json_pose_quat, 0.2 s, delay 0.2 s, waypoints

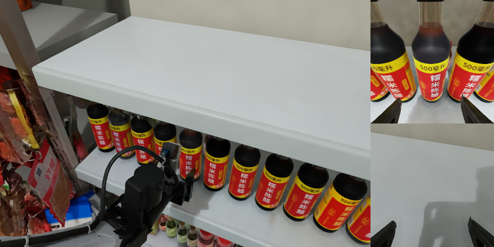R 274 -275 420, 85 -1 -52, 0 -100 2, 92. L 289 126 129, 94 -23 -25, -24 -97 -1, 75. Camera -132 39 638, 76 12 -64, 16 -99 0
{"right": {"position": [0.274, -0.275, 0.420], "rotation": [0.007, 0.872, 0.005, 0.489], "gripper": 0.092}, "left": {"position": [0.289, 0.126, 0.129], "rotation": [0.070, 0.784, -0.099, 0.609], "gripper": 0.075}}

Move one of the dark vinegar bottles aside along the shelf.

{"left": {"position": [0.304, 0.122, 0.143], "rotation": [0.077, 0.776, -0.098, 0.618], "gripper": 0.073}}
